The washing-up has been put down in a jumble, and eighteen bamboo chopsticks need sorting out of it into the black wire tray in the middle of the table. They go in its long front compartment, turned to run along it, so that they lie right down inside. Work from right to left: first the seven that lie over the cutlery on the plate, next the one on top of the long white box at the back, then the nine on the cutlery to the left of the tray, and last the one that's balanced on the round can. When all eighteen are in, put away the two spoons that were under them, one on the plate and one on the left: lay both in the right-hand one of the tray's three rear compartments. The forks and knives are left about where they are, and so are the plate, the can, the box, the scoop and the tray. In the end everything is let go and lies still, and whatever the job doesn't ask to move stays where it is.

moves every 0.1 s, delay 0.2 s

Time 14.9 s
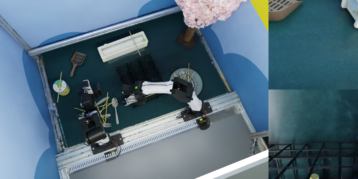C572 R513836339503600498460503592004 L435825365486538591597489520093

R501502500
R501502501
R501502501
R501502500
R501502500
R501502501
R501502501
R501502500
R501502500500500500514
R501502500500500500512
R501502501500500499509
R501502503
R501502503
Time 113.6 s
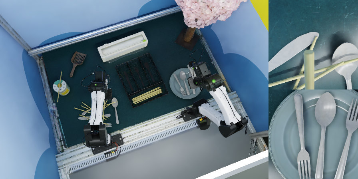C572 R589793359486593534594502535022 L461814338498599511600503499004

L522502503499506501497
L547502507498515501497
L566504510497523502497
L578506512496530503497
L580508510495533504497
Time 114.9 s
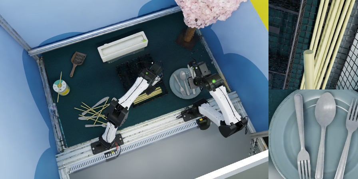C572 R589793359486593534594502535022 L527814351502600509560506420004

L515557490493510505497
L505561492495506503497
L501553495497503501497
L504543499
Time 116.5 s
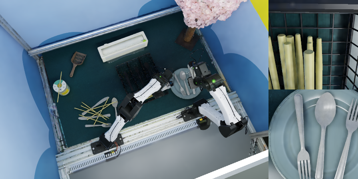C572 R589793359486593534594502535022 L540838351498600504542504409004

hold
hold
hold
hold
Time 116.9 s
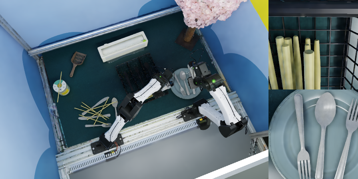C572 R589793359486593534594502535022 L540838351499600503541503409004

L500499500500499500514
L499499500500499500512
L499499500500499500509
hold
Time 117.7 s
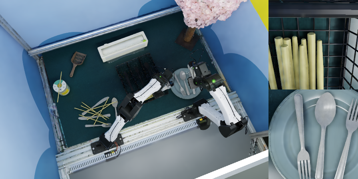C572 R589793359486593534594502535022 L540838351500600503541503409015

L497459500
L496439501501500499500
L477437496
L457443489501501500500
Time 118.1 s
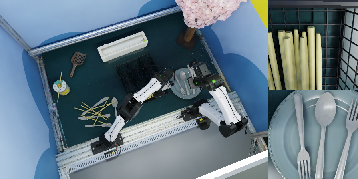C572 R589793359486593534594502535022 L540833351499600503541503409015

L432461481
L418472483501502500500
L415482485502503499500
L421486489504505497500
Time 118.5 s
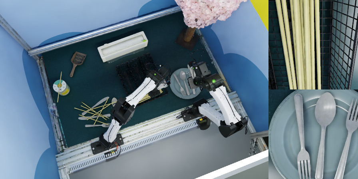C572 R589793359486593534594502535022 L528820346498600501541502409015

L426488491505506496500
L427490491506507496500
L426490490506508496500
L425491489505509497500
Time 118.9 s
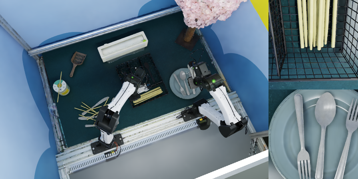C572 R589793359486593534594502535022 L499817339498600500542500409015

L425491488505509498500
L425492486504510498500
L426493484503510499500
L427494483503511499500
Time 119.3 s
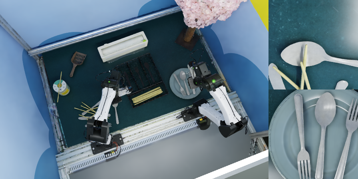C572 R589793359486593534594502535022 L473815334500600502542502409015

L444495484502511499500
L460496486501512499500
L482495492501511499500
L494495495501509499500
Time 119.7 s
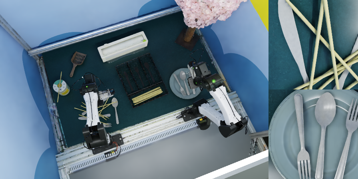C572 R589793359486593534594502535022 L449815330500600504542503409015

L500496496501505498500
L500495496501503499500
L500495496
L500495496
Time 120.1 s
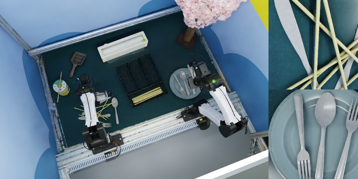C572 R589793359486593534594502535022 L446815329501600504534503406015

L500496497
L500497498
hold
hold
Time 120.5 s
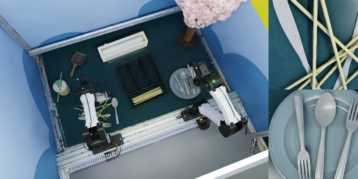C572 R589793359486593534594502535022 L446814329502600504533504406015

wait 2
L501509501
L501519501
L503542501
L504558505501501500500
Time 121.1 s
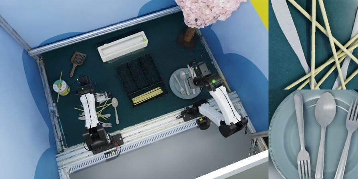C572 R589793359486593534594502535022 L446814328502600504533504406015

L503555509
L500544515504500502500
L499525518506500502500
L499513515505500502500
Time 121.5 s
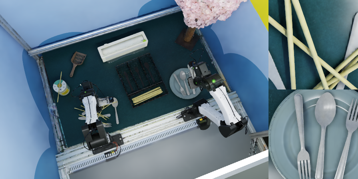C572 R589793359486593534594502535022 L447830324504600500533499406015

L500507511503500501500
L501506507
L502506504
L502506503
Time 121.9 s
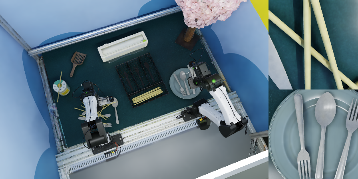C572 R589793359486593534594502535022 L447833327502600505533504406015

L502505502
L501503501
L501502500
hold
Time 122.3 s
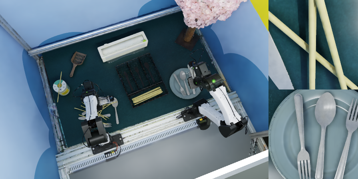C572 R589793359486593534594502535022 L447835329502600505533504406015

hold
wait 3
L500505499
L500511499
L500514500
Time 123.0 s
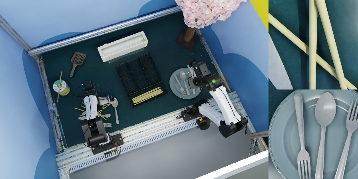C572 R589793359486593534594502535022 L447835329502600504533503406015

L500514502
L499511504
L499509504
L499505504
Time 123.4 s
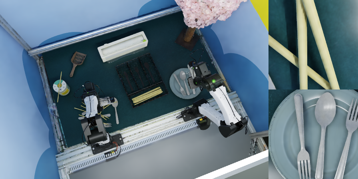C572 R589793359486593534594502535022 L448840327503600502533501406015

L499502504
L499500503501500501485
L499499502501500501485
hold
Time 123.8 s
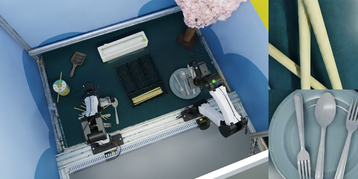C572 R589793359486593534594502535022 L448841328503600503533502406015

L498499501
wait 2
L499489501
L499478501
L499452501
L498429502
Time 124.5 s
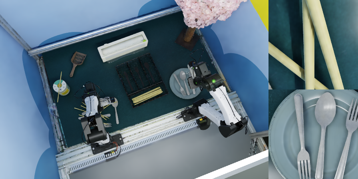C572 R589793359486593534594502535022 L448841328503600503533502406003

L499430500
L501444492
L503472484494500499498
L503487485494500499498
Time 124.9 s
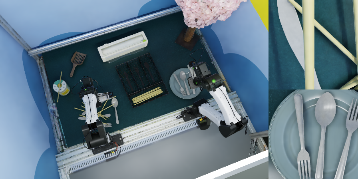C572 R589793359486593534594502535022 L447825333501600509533509406003

L502492489496500500498
L500493495
L499492498
L499492499
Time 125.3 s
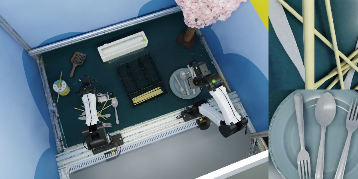C572 R589793359486593534594502535022 L448820329502600504533503406003

L499493500
L499495500
L499497500
L500498501
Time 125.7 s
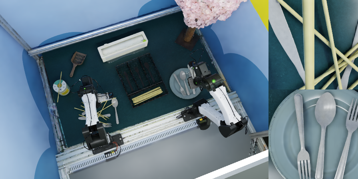C572 R589793359486593534594502535022 L448818328502600503533502405003

hold
hold
hold
hold
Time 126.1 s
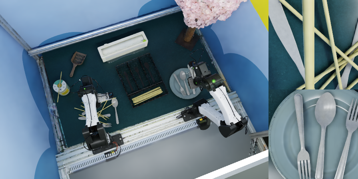C572 R589793359486593534594502535022 L447818328501600504533503405003

L510500503
L520499506
L544499512500498500498
L560498517500496500498
L573499520500493500498
L575502520498490500498
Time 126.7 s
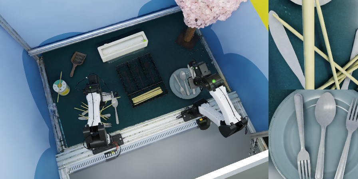C572 R589793359486593534594502535022 L454817330501600504530504405003

L574505520497487500498
L573505521497486501498
L574505522498486501498
L574505521498487501498
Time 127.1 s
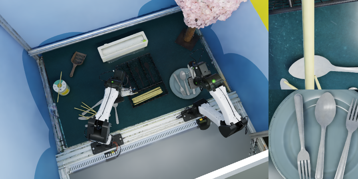C572 R589793359486593534594502535022 L484815338502600505528505404003

L571508520497488502498
L569511519497489502498
L551528513497490503498
L535543507497492503498
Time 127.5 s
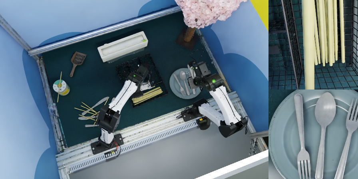C572 R589793359486593534594502535022 L511814346502600506534505406003

L514555502497493503498
L504561503499495502498
L500555503499497502498
L501546505
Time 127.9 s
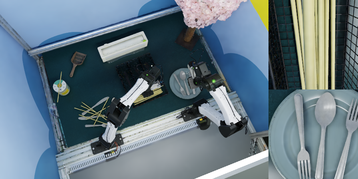C572 R589793359486593534594502535022 L522824347500600503540503408003

L504530508
L502521505
L500516503
L498516501
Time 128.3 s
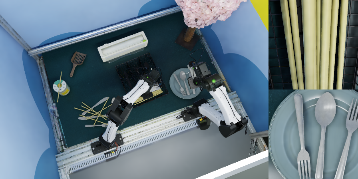C572 R589793359486593534594502535022 L522833348499600503541503409003

L497516499
L497516499
L497514499
L498510500
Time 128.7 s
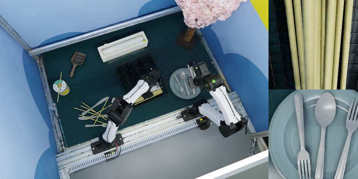C572 R589793359486593534594502535022 L523834348500600504541504409003

L499504500
hold
hold
hold
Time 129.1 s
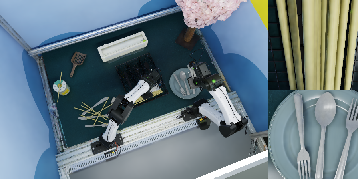C572 R589793359486593534594502535022 L522838348498600503541503409003

hold
L499499500500500500514
L499499500500500500513
L499499500500500500510
hold
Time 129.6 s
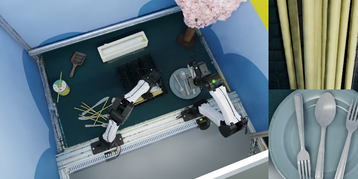C572 R589793359486593534594502535022 L522838348498600503541503409005

hold
hold
L500489500
L500478500
